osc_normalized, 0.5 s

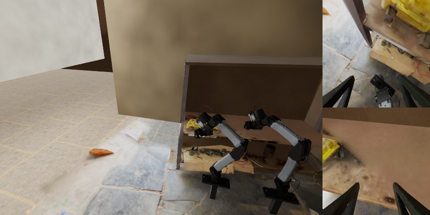R 336 -13 521, 70 23 -67, 30 -96 -1, 73. L 120 374 496, 38 33 -86, 63 -78 -2, 92. Camera -971 384 1232, 87 25 -42, 28 -96 0

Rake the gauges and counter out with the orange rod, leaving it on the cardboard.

[0.025, 0.340, 0.025, 0.023, -0.127, 0.062, -0.47, -0.114, 0.072, 0.000, 0.002, 0.003, 0.169, -1.00]
